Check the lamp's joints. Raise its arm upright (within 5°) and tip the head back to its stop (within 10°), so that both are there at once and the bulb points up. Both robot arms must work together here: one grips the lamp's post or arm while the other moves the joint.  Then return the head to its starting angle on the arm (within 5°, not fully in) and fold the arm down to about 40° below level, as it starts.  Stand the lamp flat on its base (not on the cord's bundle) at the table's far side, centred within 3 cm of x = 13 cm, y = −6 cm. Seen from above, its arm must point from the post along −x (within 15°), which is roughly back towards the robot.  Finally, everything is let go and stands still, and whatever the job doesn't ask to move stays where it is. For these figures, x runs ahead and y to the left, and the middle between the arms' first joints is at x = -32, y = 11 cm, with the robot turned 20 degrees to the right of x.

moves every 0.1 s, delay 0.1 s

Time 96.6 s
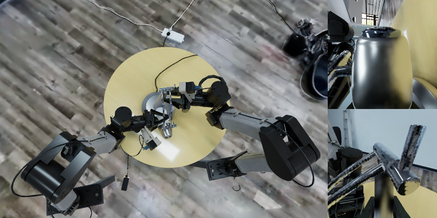C573 R514649305400503507506498600027 L521673289597517519486598485042

L503494498508503501490
L503494498508503501490
L503494498508502500490
L503494497508502500490
L503494497508502501490
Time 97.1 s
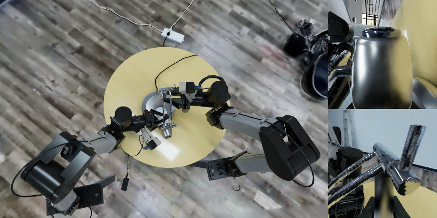C573 R514649305400503506506498600027 L521673289597517519486598485042

L503494497508502501490
R499500502500499499490 L502497499502501499490
R498500503500498499490 L501499501497499498490
R495500508500497499490 L499502506493498497490
R493499512501496500490 L496505511489496497490
R489498517502496500490 L493505517491496498490
R487498521504496500490 L492505521493496499490
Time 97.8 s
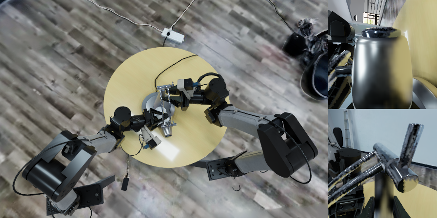C573 R512650308400504504504502600027 L520673291597515520489598481042

R485498525505496500490 L490505525494497499490
R485497527505496501490 L489505527495497500490
R485497527505497501490 L488505528495497500490
R484497526505497501490 L488505528495497500490
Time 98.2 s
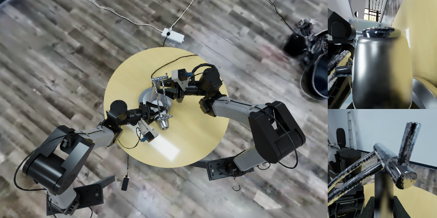C573 R507650316400503500500503600027 L516673299596515524490597480042

R484497527505497500490 L488505528495496500490
R484497527505497500490 L488505528495496500490
R484497527505497500490 L488505528495496500490
R484498527506497501490 L488505528495496500490
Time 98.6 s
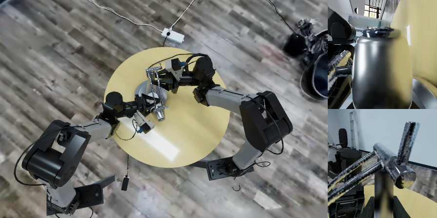C573 R502650324400503496496503600027 L511672308595514527491597479042

R484497527506497501490 L488505528495496500490
R484498527505497501490 L488505528495497500490
R484497527506497500490 L488505528495497499490
R485498525506498500490 L489505527495497499490
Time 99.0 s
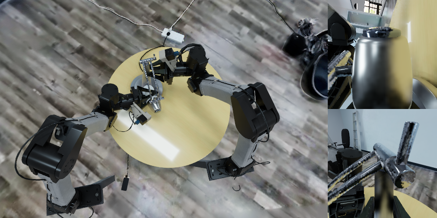C573 R496650333400503492492503600027 L507673317594515530492597479042

R489498518506499501490 L492506519495498499490
R491498516505499501490 L494505516495498500490
R491498515505499501490 L494505516495498499490
R491497516505499501490 L494505516495498499490
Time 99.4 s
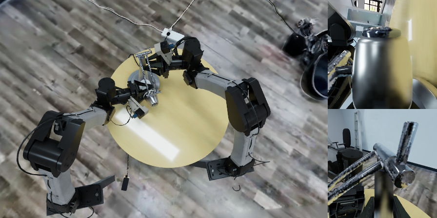C573 R493650338401503489490503599027 L504673323593515532492597479042

R493498512505499500490 L496505513495498499490
R494498511505499500490 L497505511494498499490
R494497510505499501490 L497505510494498499490
R494498510505499501490 L497505511495498499490
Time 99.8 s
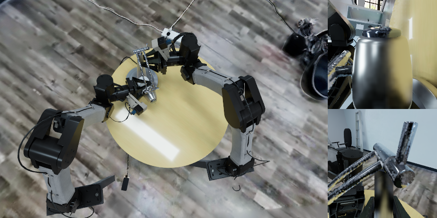C573 R491650342401503488488503599027 L502673326593514534493598479042

R495498509505499501490 L498505510495498499490
R495498509505499500490 L499505509494497499490
R495498509505498500490 L499505509494497499490
R497498507505499501490 L499505508494497499490
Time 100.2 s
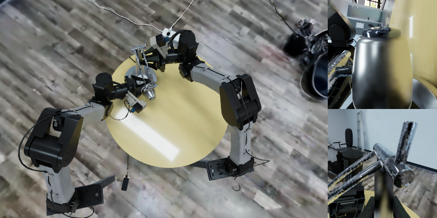C573 R490650344401503486486503599027 L501673328592514536493597478042

R498498505505500501490 L500506506495498500490
R499498503505500501490 L500506505495498499490
R499498503505500501490 L500505505495498499490
R499498503505500501490 L500506505495498499490
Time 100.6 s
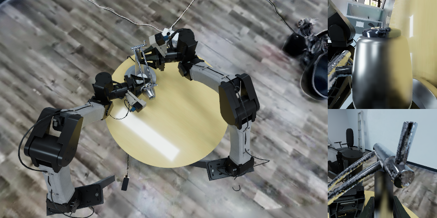C573 R490650344401503485485503599027 L501673329592514536493597479042

R499498504505500501490 L500506505495498499490
R499498503505500501490 L500506505495498499490
R500498503505501501490 L500505504495499499490
R500498503505501501490 L500505504494499499490
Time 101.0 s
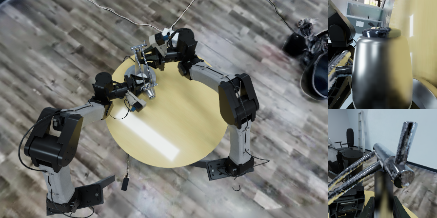C573 R490650344401503485485503599027 L501673329592514537493598479042

R499498503505501501490 L500505503495499499490
R499498502505501501490 L501505503495499499490
R499498502505501501490 L501505503495499499490
R499498502504501501490 L501505503495499499490
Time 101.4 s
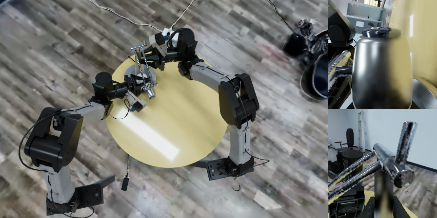C573 R490650344401503485485503599027 L501673329592514537493598479042

R499498502504501501490 L500505503494499499490
R499498502504501501490 L500505503494499499490
R499498502504500501490 L500504503495499499490
R499498502504500501490 L500504502495499499490
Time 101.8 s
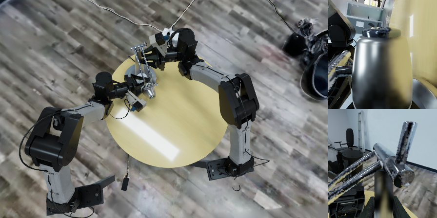C573 R490650344401503485485502599027 L501673329592514536493598479042

R499498502504500501490 L500504502495499499490
R499498501504500500490 L500505502494499499490
R499498501504500500490 L500504502495499499490
R499498501504500501490 L500504501495499499490
